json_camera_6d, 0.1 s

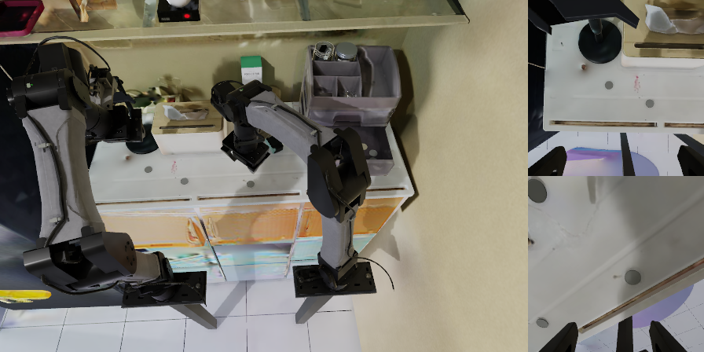R -51 -35 824, -7 48 87, 80 55 -24, 61. L -319 -94 676, -2 9 100, 100 -8 3, 92. Camera 779, 0 -52 -85
{"right": {"position": [-0.051, -0.035, 0.824], "rotation": [0.597, -0.682, 0.423, 0.799, 0.553, -0.237], "gripper": 0.061}, "left": {"position": [-0.319, -0.094, 0.676], "rotation": [-0.086, -0.993, 0.086, 0.996, -0.084, 0.025], "gripper": 0.092}}

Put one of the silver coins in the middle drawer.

{"right": {"position": [-0.041, -0.014, 0.843], "rotation": [0.611, -0.671, 0.419, 0.791, 0.521, -0.319], "gripper": 0.061}, "left": {"position": [-0.319, -0.094, 0.676], "rotation": [-0.085, -0.993, 0.086, 0.996, -0.083, 0.025], "gripper": 0.092}}
